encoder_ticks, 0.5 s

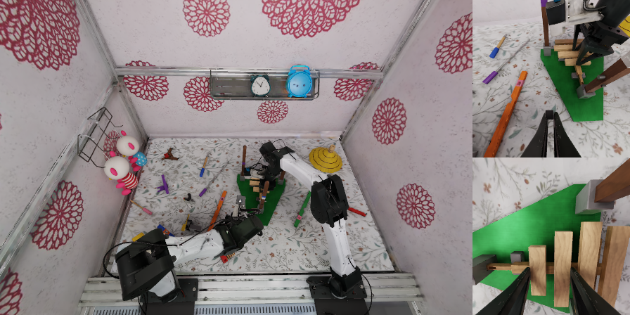R joints 26 134 112 -62 -14 -55, 414 -63 45, 1 25 -97, 99 -13 -3, 57. L joints -63 88 42 -8 -39 -41, 256 48 92, 79 -12 -61, -15 -99 -1, 10. Camera -93 83 909, 62 -3 -79, -2 -100 2
2343,3571,3327,1340,1887,1420,57,1336,3048,2531,1960,1602,1577,10

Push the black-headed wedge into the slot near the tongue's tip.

2338,3567,3325,1351,1879,1429,16,1336,3048,2531,1960,1602,1577,0
